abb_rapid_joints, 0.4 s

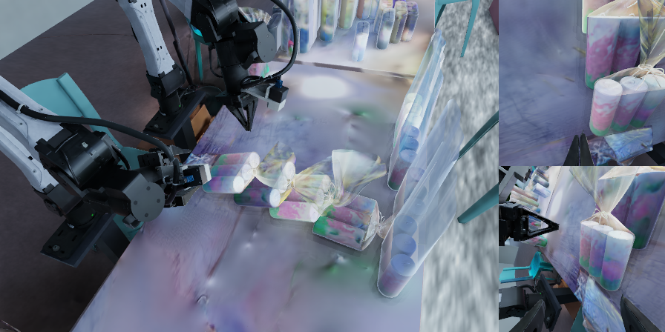R joints -8 72 39 -38 -58 -10, 245 -88 132, 28 82 -49, 37 -57 -74, 69. L joints -14 84 62 -49 12 -8, 300 91 113, 26 -26 -93, -17 -96 23, 0. Camera 540 -419 606, -29 60 -75, 93 36 -8
T_ROB_R: MoveAbsJ [-7.7,72.0,38.9,-38.0,-58.2,-9.6], vmax, fine, tool0;
T_ROB_R: g_MoveTo 68.7;
T_ROB_L: MoveAbsJ [-14.4,84.2,61.8,-49.3,11.6,-7.8], vmax, fine, tool0;
T_ROB_L: g_MoveTo 0.0;

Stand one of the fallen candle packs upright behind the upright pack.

T_ROB_R: MoveAbsJ [-6.4,73.4,35.9,-32.5,-59.5,-6.5], vmax, fine, tool0;
T_ROB_R: g_MoveTo 68.3;
T_ROB_L: MoveAbsJ [-15.5,85.2,59.2,-45.6,11.1,-9.1], vmax, fine, tool0;
